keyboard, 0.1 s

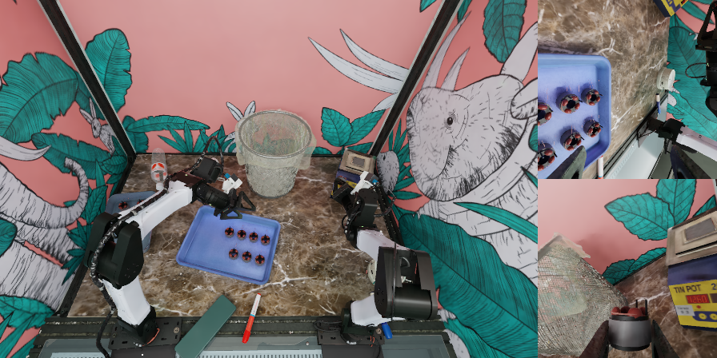R 289 711 569, -10 21 97, 77 64 -6, 34. L -50 726 448, 79 62 -4, 61 -79 -8, 70. Camera 900, 3 77 63, 100 -4 0

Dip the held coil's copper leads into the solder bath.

R> a9 f3 s8 i1 q2 l1 x13 L> x1
